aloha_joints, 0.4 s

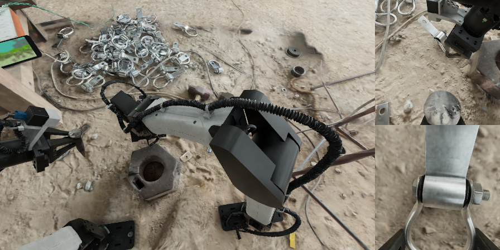R joints 48 116 80 -37 10 42, 314 77 39, 32 9 -94, 10 -99 -6, 68. L joints 39 84 59 -73 54 99, 253 257 168, 44 -69 -58, -84 -55 2, 19. Camera 57 0 570, 45 -12 -89, -14 -99 6
[0.674, 1.459, 1.028, -1.281, 0.947, 1.730, 0.20, 0.846, 2.025, 1.395, -0.646, 0.180, 0.729, 0.72]

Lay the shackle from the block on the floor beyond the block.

[0.674, 1.459, 1.028, -1.281, 0.947, 1.730, 0.04, 0.847, 2.020, 1.394, -0.652, 0.181, 0.731, 0.84]
